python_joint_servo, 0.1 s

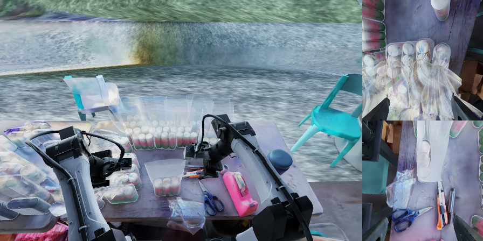R joints 12 90 89 -85 -31 -80, 257 -54 233, -4 53 -85, 100 7 -1, 81. L joints 29 79 87 -89 17 113, 236 278 252, 29 -16 -94, -96 -11 -27, 74. Camera -59 35 844, 68 -3 -73, -3 -100 2
right.servo_j([0.212, 1.570, 1.561, -1.481, -0.543, -1.392])
right.gripper.move(0.081)
left.servo_j([0.514, 1.374, 1.526, -1.553, 0.296, 1.979])
left.gripper.move(0.074)

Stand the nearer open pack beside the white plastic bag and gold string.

right.servo_j([0.212, 1.582, 1.562, -1.482, -0.541, -1.388])
right.gripper.move(0.082)
left.gripper.move(0.075)
